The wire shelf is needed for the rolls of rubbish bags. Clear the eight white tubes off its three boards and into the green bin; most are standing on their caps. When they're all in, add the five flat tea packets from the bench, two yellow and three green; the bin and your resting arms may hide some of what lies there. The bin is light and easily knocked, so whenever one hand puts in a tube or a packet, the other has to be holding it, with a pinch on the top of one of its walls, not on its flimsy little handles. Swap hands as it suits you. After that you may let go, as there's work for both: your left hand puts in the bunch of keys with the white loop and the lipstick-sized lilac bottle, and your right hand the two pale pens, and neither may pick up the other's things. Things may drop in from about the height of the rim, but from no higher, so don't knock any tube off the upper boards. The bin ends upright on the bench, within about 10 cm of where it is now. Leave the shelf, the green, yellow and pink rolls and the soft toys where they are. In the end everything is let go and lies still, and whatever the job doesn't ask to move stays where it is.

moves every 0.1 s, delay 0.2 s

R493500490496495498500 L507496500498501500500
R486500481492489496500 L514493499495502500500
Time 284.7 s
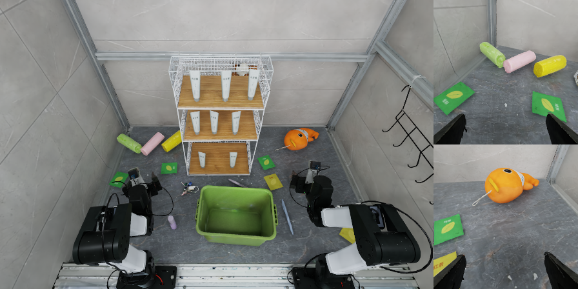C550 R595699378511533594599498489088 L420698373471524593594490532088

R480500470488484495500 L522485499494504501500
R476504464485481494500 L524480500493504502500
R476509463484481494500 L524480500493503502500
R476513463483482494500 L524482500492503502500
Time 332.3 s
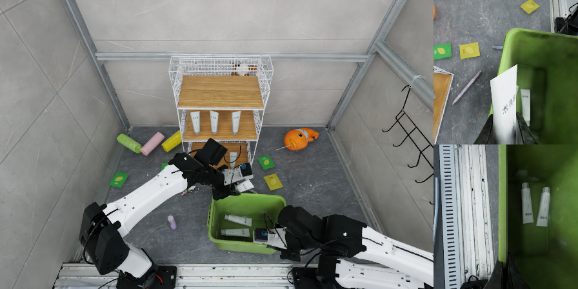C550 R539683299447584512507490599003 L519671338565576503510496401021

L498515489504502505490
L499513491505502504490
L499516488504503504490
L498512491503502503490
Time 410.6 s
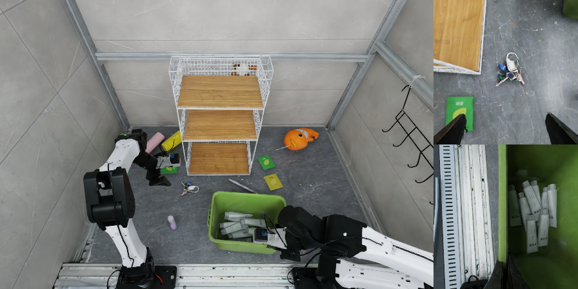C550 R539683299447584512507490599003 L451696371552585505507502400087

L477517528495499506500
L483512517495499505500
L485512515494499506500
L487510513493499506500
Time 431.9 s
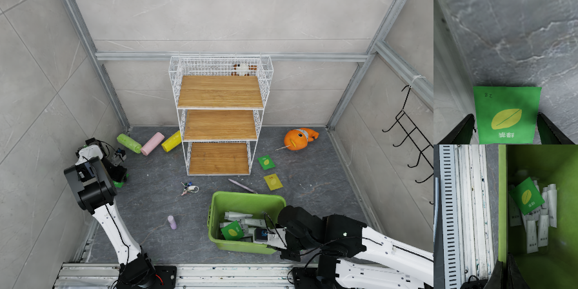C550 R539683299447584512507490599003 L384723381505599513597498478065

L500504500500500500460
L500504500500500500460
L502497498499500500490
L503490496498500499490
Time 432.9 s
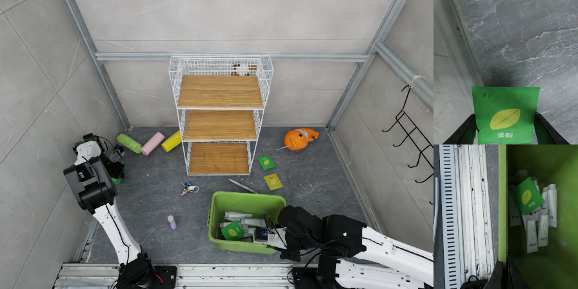C550 R539683299447584512507490599003 L383717382505599512597498478062

L502484499
L501484500
L500484501
L499485502503500501490
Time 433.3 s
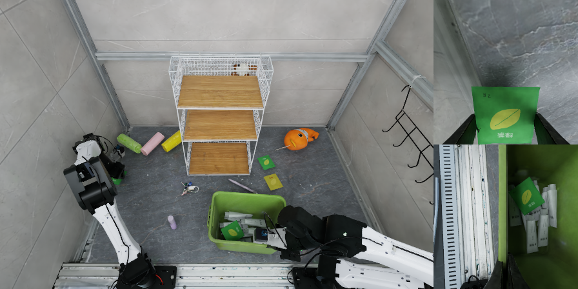C550 R539683299447584512507490599003 L384717381506599510597496478062

L499487502503500502490
L499490502503500501490
L499495502
hold
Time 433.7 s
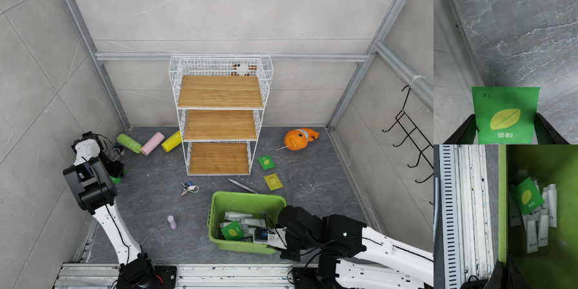C550 R539683299447584512507490599003 L384714381506599511597497478062

L500503500
L500503500
L500503500
L500503500
L500503500
L500503500
L500503501
L501503501
L501503501
L509499498500503500490
L517496494501506500490
L527492490501510499490
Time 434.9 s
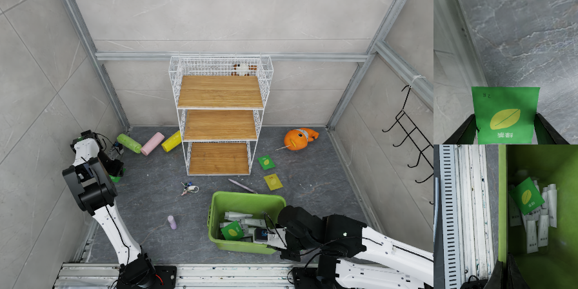C550 R539683299447584512507490599003 L384712382505599513597498478061

L533483491503512500490
L535476492504513500490
L537476490504514500490
L539479487503514500490
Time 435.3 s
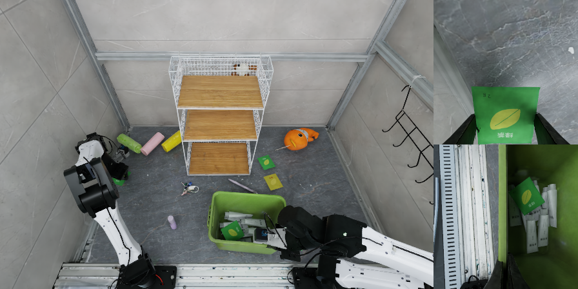C550 R539683299447584512507490599003 L390713378507599511596496472061

L541482484502514499490
L528487489502510500490
L528487489502510499490
L531487487501511499490
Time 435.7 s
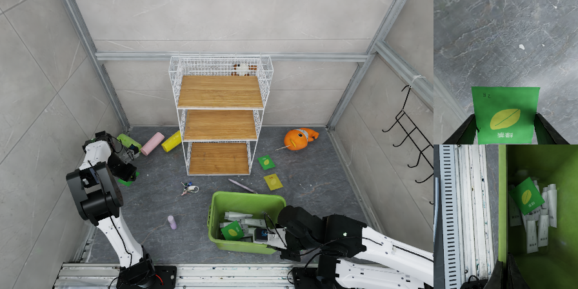C550 R539683299447584512507490599003 L402706374509599512591496460061

L525490488500509499490
L530486488501510499490
L533486484501511499490
L539485478500512499490
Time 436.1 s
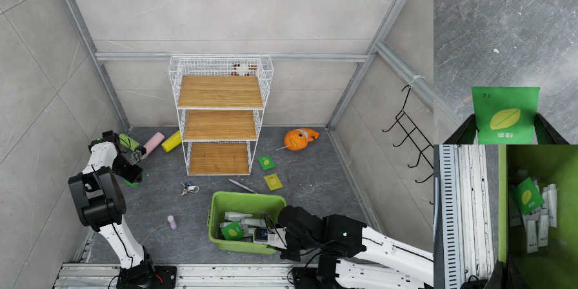C550 R539683299447584512507490599003 L411702371511598514587497450061

L544483478500514498490
L543482479499514498490
L542485477498513498490
L541486475498513498490
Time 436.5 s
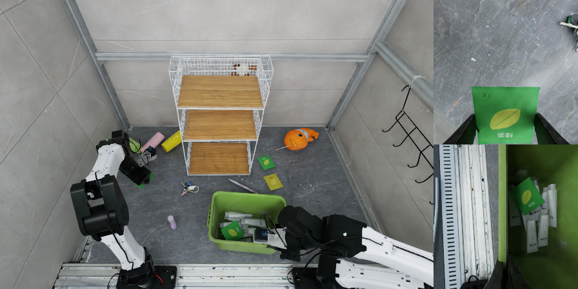C550 R539683299447584512507490599003 L421698368513598514581498442061

L541487473498512498490
L540486474498512498490
L540486475498512499490
L540487475497511499490
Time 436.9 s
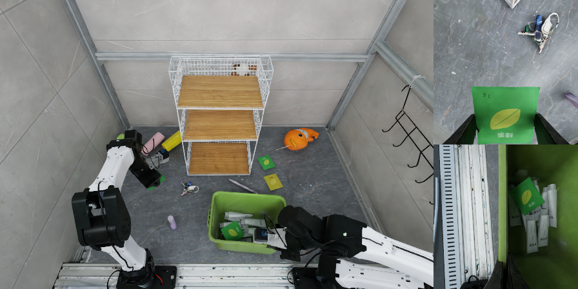C550 R539683299447584512507490599003 L434693363516598514572498431061

L539487474497511499490
L538488473497510499490
L537487473497509499490
L537487474497509499490
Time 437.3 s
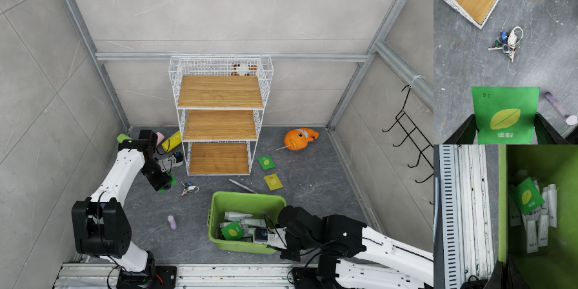C550 R539683299447584512507490599003 L448688358518598513561499421061

L537488475497509499490
L537487476498509499490
L537484478499509499490
L537482480500509498490
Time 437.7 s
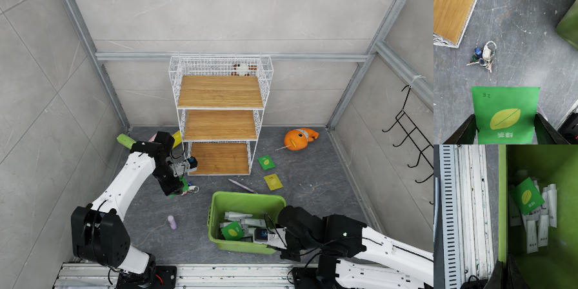C550 R539683299447584512507490599003 L462684350520598509548498412061

L537481481501509498490
L537483481501509498490
L538484480501509499490
L538486481501510498490
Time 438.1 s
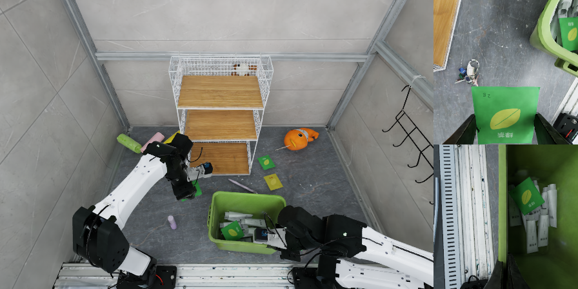C550 R539683299447584512507490599003 L474681345522597506537498407061

L538487481500510499490
L538491482500510499490
L539494483500510499490
L526499489499506500490
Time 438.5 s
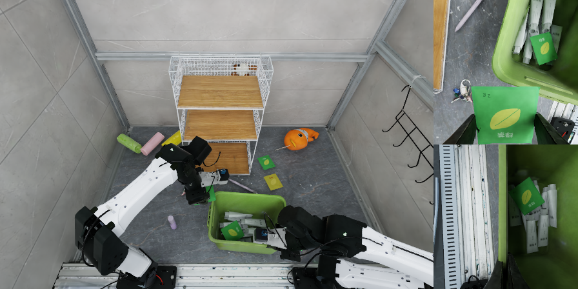C550 R539683299447584512507490599003 L487676338526596506524499403061

L527500490499507499490
L532499490500508498490
L528499492500507498490
L533502490501510495490
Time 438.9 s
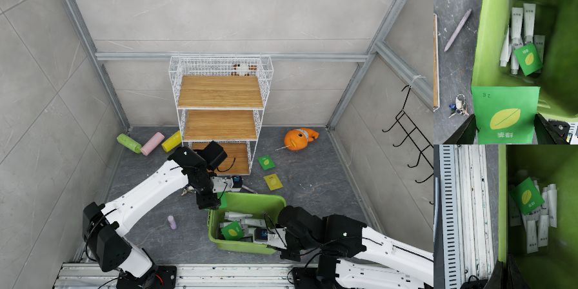C550 R539683299447584512507490599003 L498675333527596502511499401061

L536504491502511493490
L532504494503510494490
L529514491501512493490
L523521491501512494490
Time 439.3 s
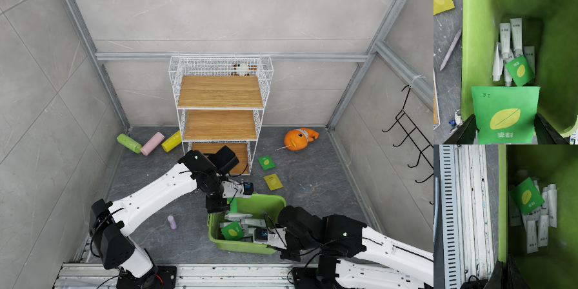C550 R539683299447584512507490599003 L507675328532595500501500400061

L519524490500512494490
L512519491501509495490
L507513493501507496490
L502510495500505497490
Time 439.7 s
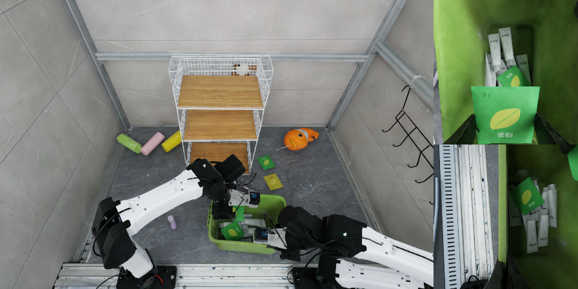C550 R539683299447584512507490599003 L512680325535594496492499400061

L500505495501504498490
L500503495501503498490
L498503496501503498490
L498504495500503498490
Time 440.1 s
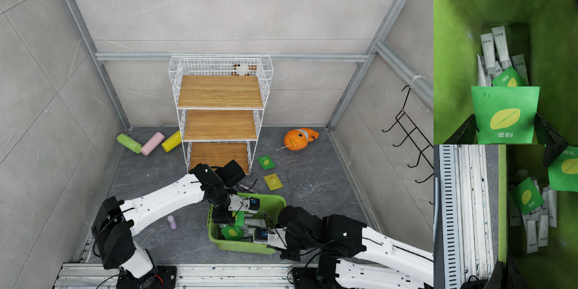C550 R539683299447584512507490599003 L513686323535593493488497401061

L498505495500503499490
L499504496
L500501498
hold
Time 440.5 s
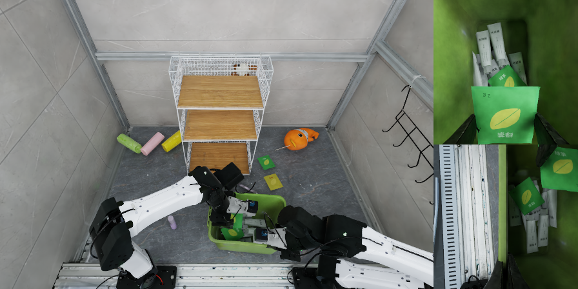C550 R539683299447584512507490599003 L512688322535593492486496401061

L501498499501502498528
L501498499501502498528
L501498499501502498524
L501498499
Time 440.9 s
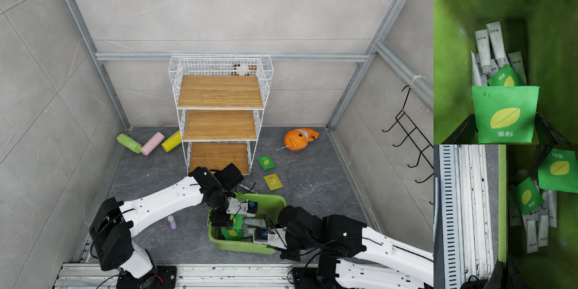C550 R539683299447584512507490599003 L512688322534594492486496401075

hold
hold
hold
hold
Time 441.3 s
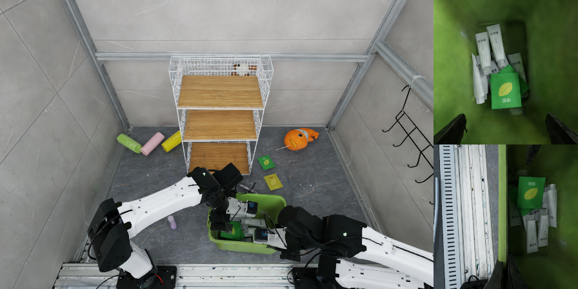C550 R539683299447584512507490599003 L512688321536593492485497401087

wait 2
R500499500500500500540 L496489502498499499487
R500499500500500500540 L492477504497498497487
R498497502502500501527 L492466513496497495473
R493493506504499504500 L493458523496496493479
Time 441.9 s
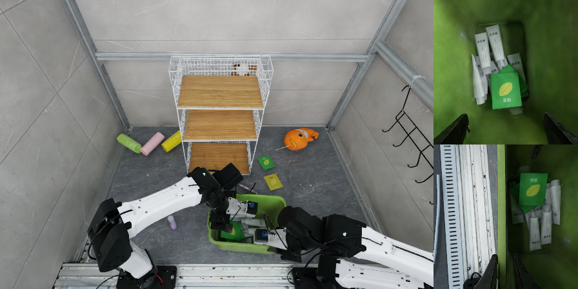C550 R540685298450586510508493599028 L512687321536593491484497401079

R492493507505499504500 L496469518497497495489
R501484505505501501500 L496481520495498496500
R511475502504503498500 L496492525492498498500
R512476501503503498500 L498496523492498499500
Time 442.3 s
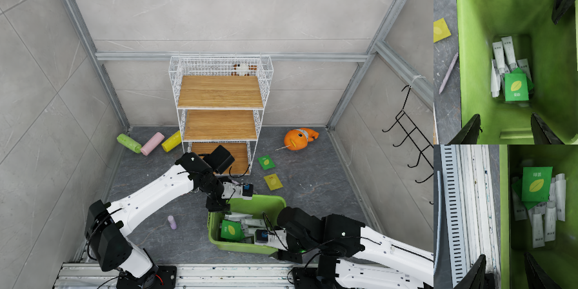C550 R541685298451587509509495599043 L511675329545589493489498401055

R521476498503506495500 L499497530493497499500
R531480495504508492500 L499499530493497499500
R528483496504507493500 L500499525494498499500
R531485496504506494500 L498502515495498500500
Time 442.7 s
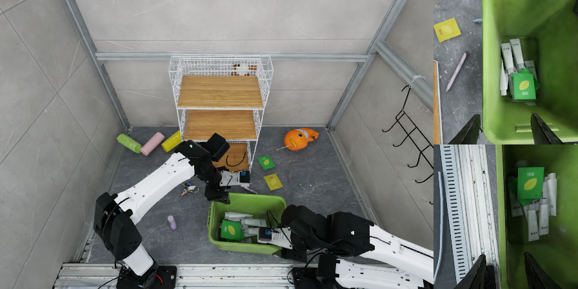C550 R544680297454588512511493599043 L510673337548587490492493401055

R535489496503504493500 L499502502496500500500
R538492499503502494518 L500501499497501500500
R538495505502503495518
R535500509502504495517
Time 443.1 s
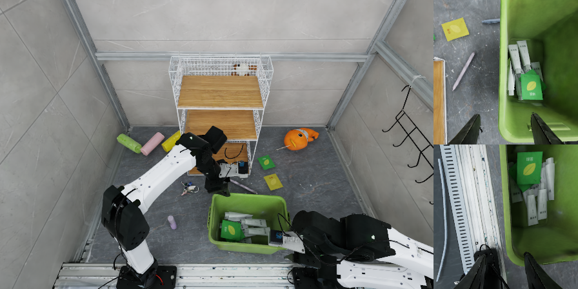C550 R552676294459590514514491599047 L510673343549586490495491401055

R531503509501502495509
R525506506500499495510
R523507505499498496506
R521509502499496496509
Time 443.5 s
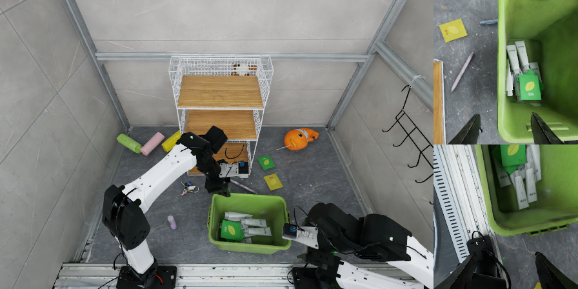C550 R562675299464591521524488596069 L510673342549586488494490401055

R519510501498495496506
R518510500499494497508
R517509500499495497505
R517509500499495497506
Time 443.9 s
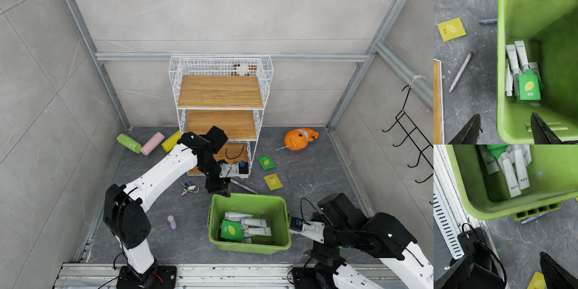C550 R570678302469592522531488594080 L510673342549586487494489401055

R517509500498495497500
R519510500498496497500
R519511501497495497500
R520513501496495496500
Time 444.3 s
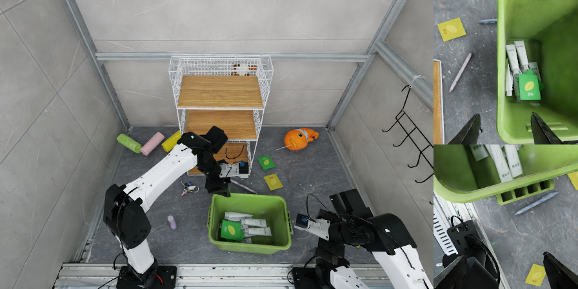C550 R576681305474593524535486593086 L510673342549586487494489401055

R512509499497494498500
R504505497498492499500
R498502496499492501500
R497501496499494501500
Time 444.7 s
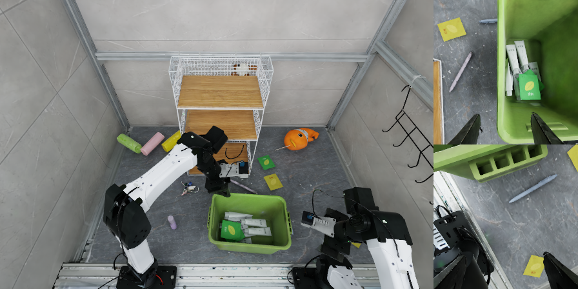C550 R583684307479595523538487592086 L510673342549586487494489401055

R497501497499496501500
R497501497499497501500
R498501497
R498501497
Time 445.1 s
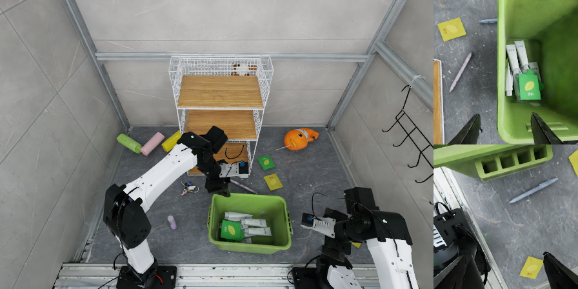C550 R583684307478595522533486593086 L510673342549586487494489401055

R499501497
R499501497
R500501498
hold
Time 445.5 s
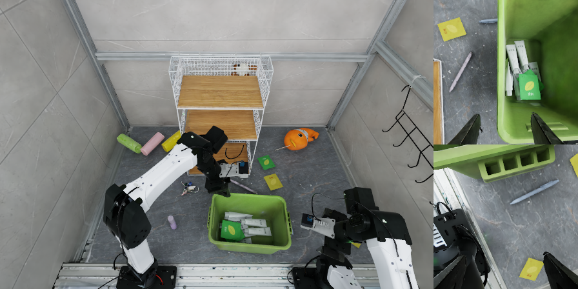C550 R583684306477595522532486594086 L510673342549586487494489401055

hold
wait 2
R509501507498503499500
R518502515497506499500
R527504521496508497500
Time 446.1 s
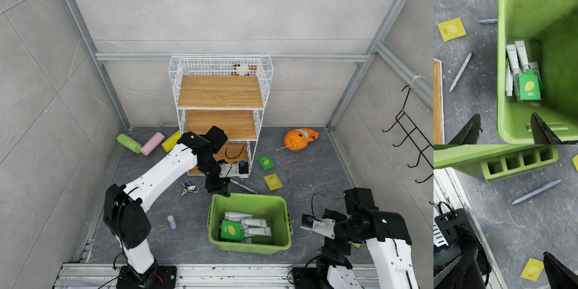C550 R583684306477595521532487594086 L510673342549586487494489401055

R532504525498506496500
R536506525500505494500
R542507524501506492500
R546510521501507490500
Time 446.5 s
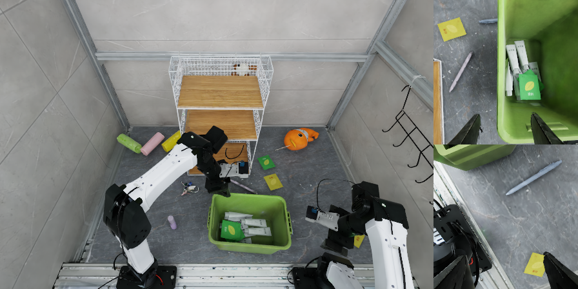C550 R590687310478596515543496590086 L510673342549586487494489401055

R548512518500507490500
R549514514499507489500
R549517512498507490500
R549519509497508490500
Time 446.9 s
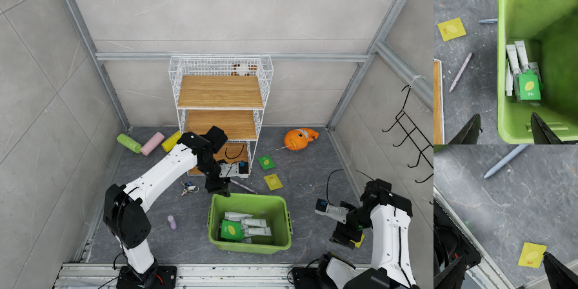C550 R602692315483598513552498585086 L510673342549586487494489401055

R548520507496508490500
R536515505496505491500
R533513503497504492500
R531513502497504493500
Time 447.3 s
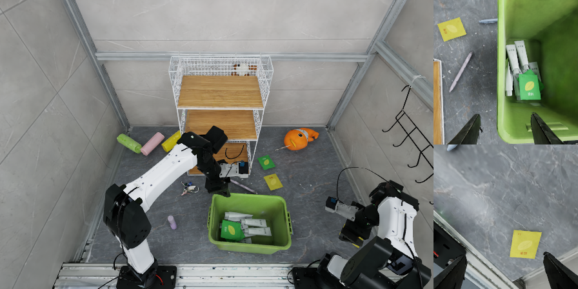C550 R615698318489599510560499580086 L510673342549586487494489401055

R532514500496505493500
R525511500496504494500
R522508500497503494500
R520507499497503495500
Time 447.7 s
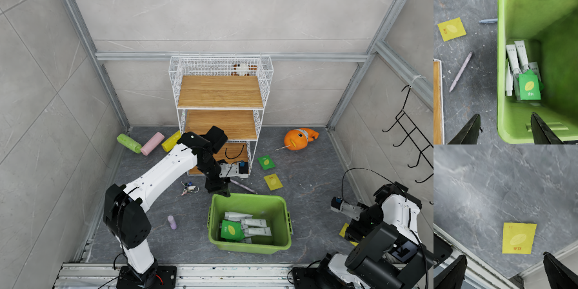C550 R622702319492599508564499577086 L510673342549586487494489401055

R519507498497503496500
R517506498497503496500
R516505499497503496500
R516504499497503496500
